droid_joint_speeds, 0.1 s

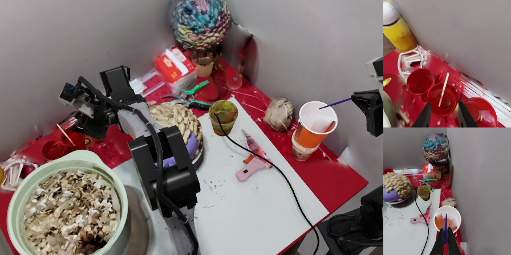R joints 10 34 68 -63 -2 -1, 180 -192 346, 86 19 -48, 22 -98 0, 3. L joints 3 112 77 -17 -41 -37, 475 365 132, 44 69 -58, 83 -56 -3, 31. Camera -227 327 1138, 49 -19 -85, -36 -93 0

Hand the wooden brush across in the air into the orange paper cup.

[0.16, 0.00, 0.00, 0.00, 0.15, 0.08, 1.00, 0.00, 0.11, 0.00, 0.22, -0.16, 0.17, 0.65]
